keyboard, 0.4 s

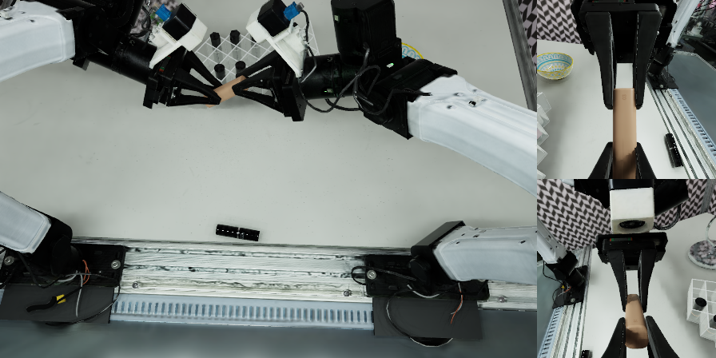R -32 487 347, -94 32 13, 20 20 96, 19. L -77 516 350, 91 32 -26, -21 -20 -96, 19. Camera 699, 1 92 38, 100 -1 0

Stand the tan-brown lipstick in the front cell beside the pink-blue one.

R> r1 x11 L> f1 k1 z17
